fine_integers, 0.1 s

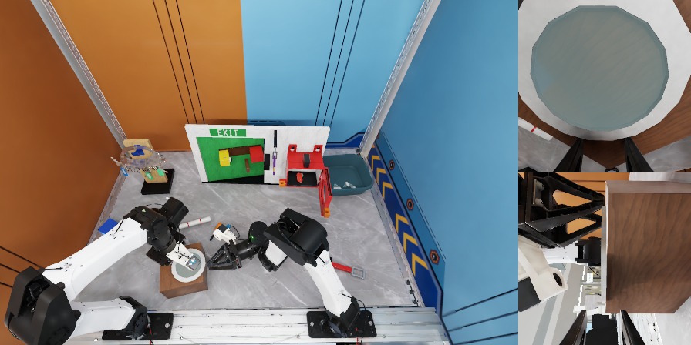R 156 91 90, -43 90 -1, 1 -1 -100, 31. L 185 217 101, 3 3 -100, -87 50 -1, 39. Camera -123 -69 888, 64 0 -77, -1 -100 -1
15605,9142,9006,-15514,-3532,3389,3077,18461,21681,10129,-15550,26777,214,3906

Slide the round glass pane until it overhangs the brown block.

15607,9144,8987,-15517,-3529,3392,3050,17527,20165,10231,-16388,26753,-30,3994
